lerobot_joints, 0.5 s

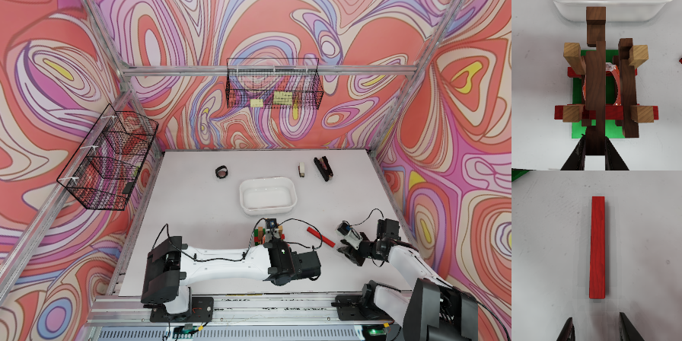R joints -18 62 19 -30 -37 -64, 201 -266 41, 40 50 -77, 78 -62 0, 34. L joints -81 95 77 -68 -35 -85, 141 12 155, 58 4 -82, 7 -100 1, 15. Camera -121 64 885, 64 0 -77, -1 -100 0
{"right_j1.pos": -17.9, "right_j2.pos": 61.9, "right_j3.pos": 19.1, "right_j4.pos": -30.3, "right_j5.pos": -37.2, "right_j6.pos": -63.7, "right_grip.pos": 39, "left_j1.pos": -81.5, "left_j2.pos": 95.5, "left_j3.pos": 76.5, "left_j4.pos": -67.6, "left_j5.pos": -35.1, "left_j6.pos": -85.4, "left_grip.pos": 17}

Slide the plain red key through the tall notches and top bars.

{"right_j1.pos": -17.1, "right_j2.pos": 62.2, "right_j3.pos": 18.5, "right_j4.pos": -28.5, "right_j5.pos": -36.9, "right_j6.pos": -62.2, "right_grip.pos": 39, "left_j1.pos": -81.0, "left_j2.pos": 95.5, "left_j3.pos": 77.0, "left_j4.pos": -68.6, "left_j5.pos": -34.7, "left_j6.pos": -85.1, "left_grip.pos": 0}
